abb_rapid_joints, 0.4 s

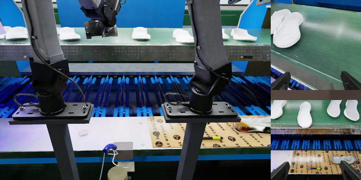R joints -73 67 77 -79 -51 -63, 193 -377 192, 82 2 -57, 2 -100 -1, 92. L joints -26 92 50 9 -44 -26, 425 138 51, 85 36 -39, 40 -92 0, 92. Camera -418 -6 192, 89 -3 -46, -3 -100 1
T_ROB_R: MoveAbsJ [-73.4,67.1,77.3,-78.7,-51.4,-63.4], vmax, fine, tool0;
T_ROB_R: g_MoveTo 92.0;
T_ROB_L: MoveAbsJ [-26.4,91.7,49.8,8.6,-43.9,-25.9], vmax, fine, tool0;
T_ROB_L: g_MoveTo 91.6;

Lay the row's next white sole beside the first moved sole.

T_ROB_L: MoveAbsJ [-16.5,86.6,44.3,12.5,-38.1,-20.3], vmax, fine, tool0;
T_ROB_L: g_MoveTo 92.0;
